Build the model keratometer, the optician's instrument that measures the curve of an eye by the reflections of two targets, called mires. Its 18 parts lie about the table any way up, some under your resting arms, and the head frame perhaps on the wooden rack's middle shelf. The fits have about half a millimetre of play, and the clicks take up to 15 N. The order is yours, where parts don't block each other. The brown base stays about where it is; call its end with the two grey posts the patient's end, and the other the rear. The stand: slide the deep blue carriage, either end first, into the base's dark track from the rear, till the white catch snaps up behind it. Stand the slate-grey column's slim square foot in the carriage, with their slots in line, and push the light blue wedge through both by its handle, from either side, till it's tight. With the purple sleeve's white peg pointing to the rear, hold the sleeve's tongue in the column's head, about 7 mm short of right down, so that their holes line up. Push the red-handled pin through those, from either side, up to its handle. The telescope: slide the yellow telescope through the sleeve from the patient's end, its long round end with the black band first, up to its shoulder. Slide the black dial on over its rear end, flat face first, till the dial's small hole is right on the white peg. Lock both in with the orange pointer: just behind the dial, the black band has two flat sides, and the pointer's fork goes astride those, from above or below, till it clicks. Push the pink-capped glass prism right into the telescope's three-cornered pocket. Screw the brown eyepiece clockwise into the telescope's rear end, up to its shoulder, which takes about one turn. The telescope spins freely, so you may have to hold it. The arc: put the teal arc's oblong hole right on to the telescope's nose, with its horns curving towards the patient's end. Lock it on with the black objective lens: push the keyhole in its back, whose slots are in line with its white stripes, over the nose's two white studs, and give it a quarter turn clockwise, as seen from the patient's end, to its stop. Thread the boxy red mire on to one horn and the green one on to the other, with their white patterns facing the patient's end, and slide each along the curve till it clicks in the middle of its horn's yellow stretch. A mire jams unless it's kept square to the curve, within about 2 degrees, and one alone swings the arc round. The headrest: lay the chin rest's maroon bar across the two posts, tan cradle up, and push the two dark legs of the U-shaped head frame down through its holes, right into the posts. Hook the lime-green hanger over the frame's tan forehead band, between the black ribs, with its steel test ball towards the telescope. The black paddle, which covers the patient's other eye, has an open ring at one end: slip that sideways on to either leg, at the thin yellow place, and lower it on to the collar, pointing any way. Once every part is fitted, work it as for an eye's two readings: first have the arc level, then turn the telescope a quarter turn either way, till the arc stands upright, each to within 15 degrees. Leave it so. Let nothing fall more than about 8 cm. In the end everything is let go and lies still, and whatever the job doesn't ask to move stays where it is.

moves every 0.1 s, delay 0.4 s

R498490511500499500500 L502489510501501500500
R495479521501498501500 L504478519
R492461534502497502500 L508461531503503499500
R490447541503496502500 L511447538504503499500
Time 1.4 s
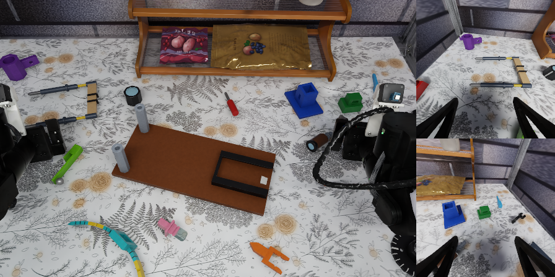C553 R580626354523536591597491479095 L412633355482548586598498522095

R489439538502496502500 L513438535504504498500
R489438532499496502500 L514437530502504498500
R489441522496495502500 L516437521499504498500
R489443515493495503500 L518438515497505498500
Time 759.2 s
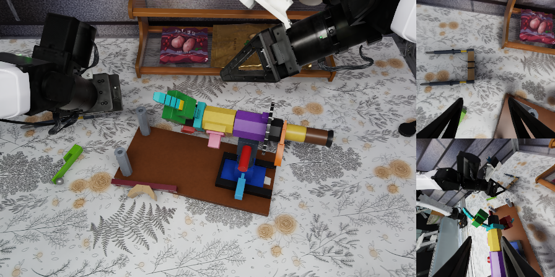C553 R507582341413549499531556577050 L447621362498579561599494511078

L508493465502500502500
L512493458502502502500
L508490470
L505493472503500501500
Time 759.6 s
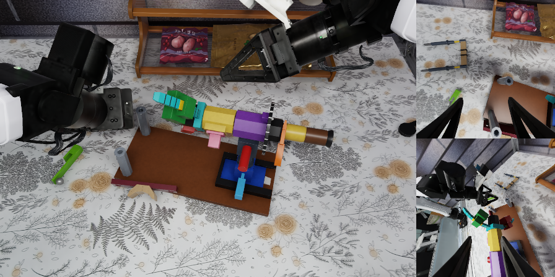C553 R507582341413549499531556577050 L454617350500580560600495507078

L505499469504500502500
L508504460504502502500
L506499471504501501500
L503499475506500500500
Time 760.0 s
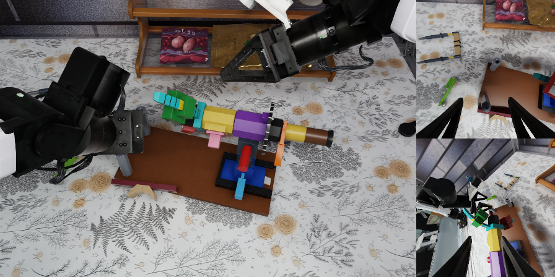C553 R507582341413549499531556577050 L460617339502579561600496501078

L503503474507501500500
L505510466508503500500
L504503477508502499500
L503503484510501497500
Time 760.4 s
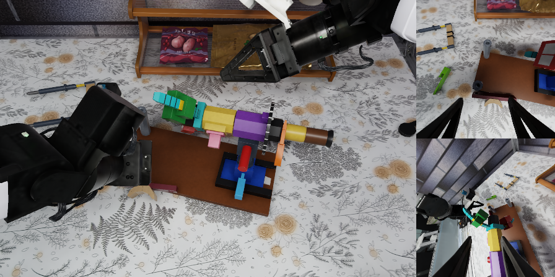C553 R507582341413549499531556577050 L464620328505578562600498495078

L504503488512500495500
L504507486512501495500
L505504488512501495500
L503496497510499494500
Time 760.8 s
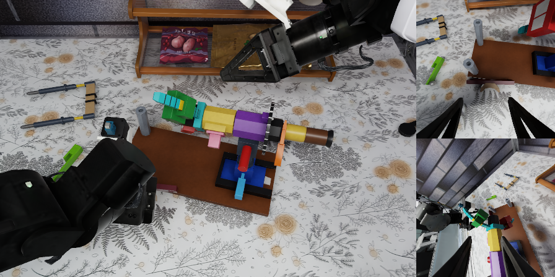C553 R507582341413549499531556577050 L466625317507577563599501488078

L502495505509497494500
L502496510507496495500
L501499510506497496500
L501502508505497498500
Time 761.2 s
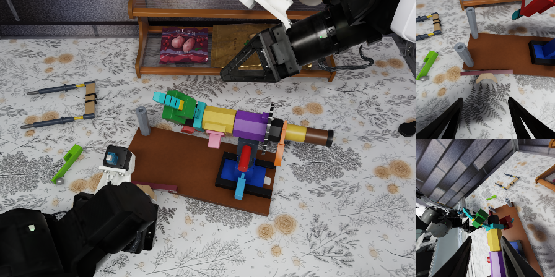C553 R507582341413549499531556577050 L468631310512572569598501482078

L499502508504498498500
L499502508504498499500
L499502508504498499500
L500501507504498499500
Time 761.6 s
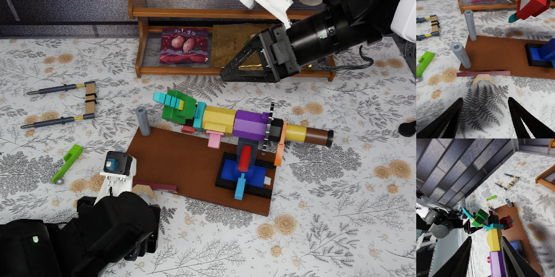C553 R507582341413549499531556577050 L469633311514568572598497483078

L499498506504498499500
L498495506503498499500
L497494505503498500500
L497495505503498501500
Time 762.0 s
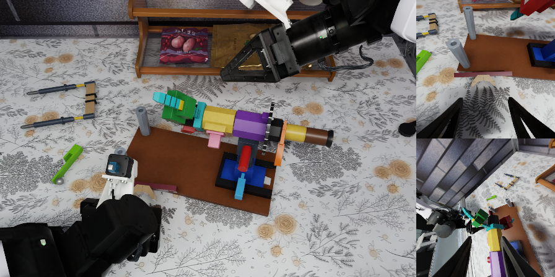C553 R507582341413549499531556577050 L469635312515567573599497483078

L497495504
L497495504
L498496503
L499497502
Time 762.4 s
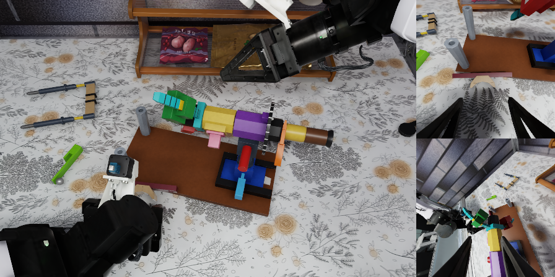C553 R507582341413549499531556577050 L470636313515566573599496484078

L500497501
L501498500
L501498500
L501498500
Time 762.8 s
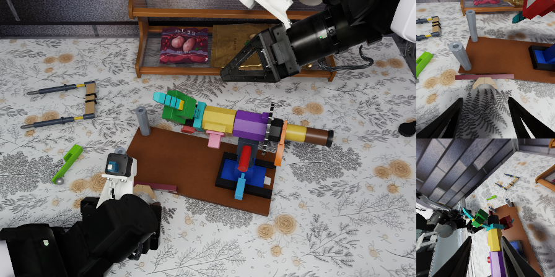C553 R507582341413549499531556577050 L469635313513565575599497485078

L501498500
hold
hold
hold
hold
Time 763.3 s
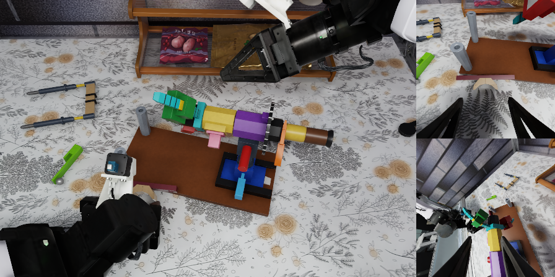C553 R507582341413549499531556577050 L469635314513565575599498485078

L506504508502501497500
L510507514503502495500
L511508514504502495500
L509513511502503497500
L507514508500503498500
L504515507499503499500
